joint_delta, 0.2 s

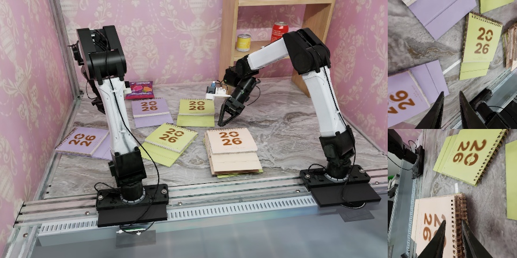R joints 30 123 88 -59 -47 -48, 274 -10 69, -41 61 -68, 83 -5 -55, 29. L joints 19 109 85 -80 19 51, 298 352 108, -11 -36 -93, -49 -79 37, 28. Camera -635 224 657, 83 -12 -55, -14 -99 0

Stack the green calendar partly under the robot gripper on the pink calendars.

R493478512481506492501 L500500500500500500501
